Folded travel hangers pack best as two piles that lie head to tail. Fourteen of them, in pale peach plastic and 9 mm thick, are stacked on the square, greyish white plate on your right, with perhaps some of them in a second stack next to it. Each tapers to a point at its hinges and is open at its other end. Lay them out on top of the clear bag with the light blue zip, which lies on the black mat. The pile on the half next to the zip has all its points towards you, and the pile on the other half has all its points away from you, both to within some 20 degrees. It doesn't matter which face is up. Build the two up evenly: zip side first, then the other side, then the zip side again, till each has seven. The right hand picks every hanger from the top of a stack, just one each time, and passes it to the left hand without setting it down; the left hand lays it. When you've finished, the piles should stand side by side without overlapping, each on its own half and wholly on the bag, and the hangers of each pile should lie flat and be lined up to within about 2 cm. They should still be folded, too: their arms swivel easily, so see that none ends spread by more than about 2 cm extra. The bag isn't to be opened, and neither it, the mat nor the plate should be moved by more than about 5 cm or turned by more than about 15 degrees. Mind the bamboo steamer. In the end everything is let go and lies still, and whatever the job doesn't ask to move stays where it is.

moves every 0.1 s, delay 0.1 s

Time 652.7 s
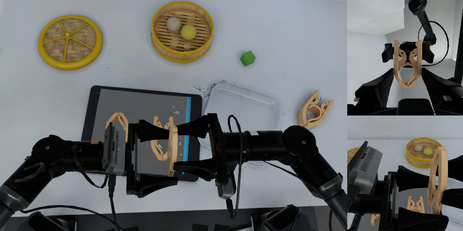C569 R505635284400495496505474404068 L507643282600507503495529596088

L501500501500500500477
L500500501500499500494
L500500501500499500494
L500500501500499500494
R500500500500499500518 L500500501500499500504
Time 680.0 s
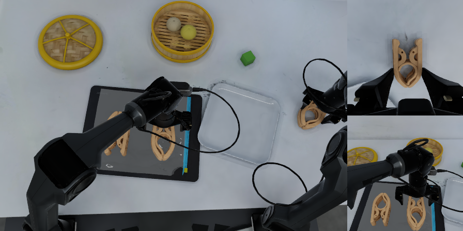C569 R621718335498600498577500436068 L502710319501600499400501504099

R463472496501513511490 L498467502504509486500
R456475494501513512490 L499468500504509486500
R458481494501511512504 L500472499504508487500
R456486491499510512500 L500474498504508488500
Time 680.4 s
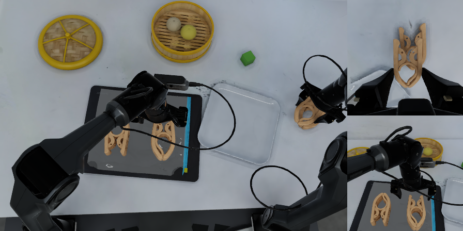C569 R611711333489599499567506426068 L501701320513599503402513513099

R454488490499510513490 L500474498505508487500
R451488490499511513490 L500472498505508487500
R464490493500508510504 L501478499504506490500
R464490493499508511500 L501478497504506490500
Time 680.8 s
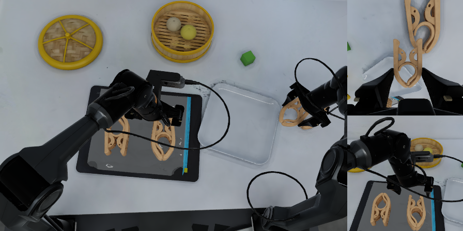C569 R598708330478598499558512419068 L500694320525597506405523523099

R460490491499508512500 L500477495504506489500
R454489489498510514490 L500473494505508487500
R462491492499508511490 L501477496504506489500
R462490492498508512504 L501477495505506489500
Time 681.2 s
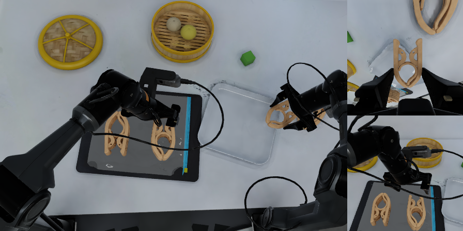C569 R587707328468595500549517414068 L499688319535593508410531531099

R459489491498508513500 L500476493505506488500
R454487490497509514490 L500473492506507487500
R463488492498507512490 L501477494505506489500
R463487492497506512504 L501478493506506489500
